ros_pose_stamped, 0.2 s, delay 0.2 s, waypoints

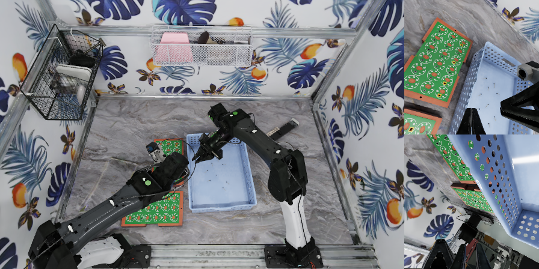R 314 46 165, -34 69 -64, -45 -72 -53, 13. L 281 123 188, 71 -11 -69, 33 -81 48, 2. Camera -110 43 981, 55 -2 -84, 0 -100 2
right_pose: {position: {x: 0.3143, y: 0.0461, z: 0.1651}, orientation: {x: -0.892, y: 0.157, z: 0.253, w: 0.342}}
right_gripper: {position: 0.0126}
left_pose: {position: {x: 0.2811, y: 0.1234, z: 0.1878}, orientation: {x: 0.883, y: 0.257, z: 0.356, w: 0.168}}
left_gripper: {position: 0.0018}

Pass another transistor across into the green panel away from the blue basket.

right_pose: {position: {x: 0.2992, y: 0.0013, z: 0.1486}, orientation: {x: -0.953, y: 0.021, z: 0.127, w: 0.274}}
right_gripper: {position: 0.0123}
left_pose: {position: {x: 0.2554, y: 0.1604, z: 0.1722}, orientation: {x: 0.939, y: 0.185, z: 0.269, w: 0.108}}
left_gripper: {position: 0.0000}
